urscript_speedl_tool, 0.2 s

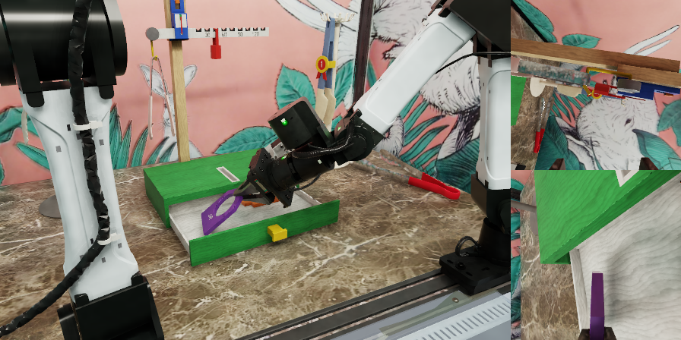R -27 317 646, -75 56 37, 63 77 11, 8. L -252 49 716, 49 19 85, 1 -98 21, 48. Camera 410, 0 38 92, 100 0 0

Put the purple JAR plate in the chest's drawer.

speedl(in_tool([-0.007, 0.018, 0.010, 0.00, 0.00, 0.00]), a=5) # right
rq_move(255) # right
speedl(in_tool([0.000, 0.000, 0.000, 0.00, 0.00, 0.00]), a=5) # left
rq_move(126) # left
